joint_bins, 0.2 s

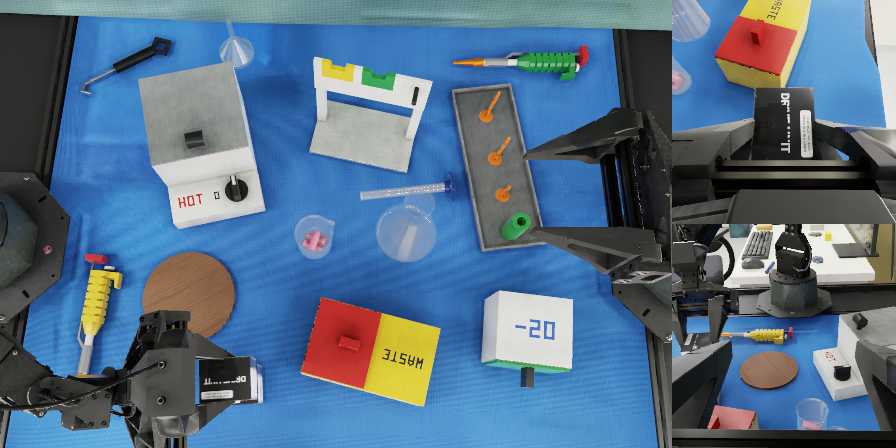R joints 1 -56 68 0 -14 2, 0 -179 314, -1 100 3, 100 1 -4, 67. L joints -42 -3 44 67 34 -100, -166 122 115, 6 -71 -71, -100 -9 0, 41. Camera -180 4 819, 27 0 -96, 3 -100 1

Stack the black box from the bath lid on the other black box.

128 128 128 128 128 128 252 128 130 129 132 127 123 0
